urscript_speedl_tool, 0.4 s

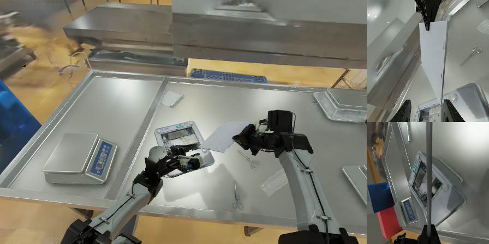R 226 546 415, -49 66 57, 54 74 -40, 4. L 63 582 378, 82 10 56, 30 76 -57, 41. Camera 851, 2 74 68, 100 -2 0

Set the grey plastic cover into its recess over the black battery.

speedl(in_tool([0.000, 0.000, 0.000, 0.00, 0.00, 0.00]), a=5) # right
rq_move(255) # right
speedl(in_tool([0.011, 0.052, 0.082, 0.52, 0.02, -0.01]), a=5) # left
rq_move(145) # left
